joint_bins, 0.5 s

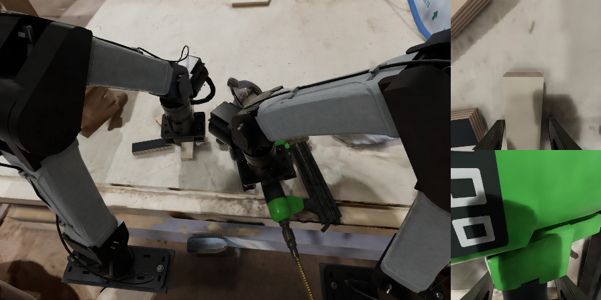R joints 52 104 61 -49 14 37, 213 -44 21, 18 -19 -97, 25 -94 23, 65. L joints -18 102 57 -37 -4 -25, 311 163 14, 15 3 -99, 13 -99 -1, 48. Camera -83 1 560, 56 10 -82, 10 -99 -5

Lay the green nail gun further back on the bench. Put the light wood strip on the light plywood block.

128 128 130 126 129 129 0 128 126 129 127 128 129 0
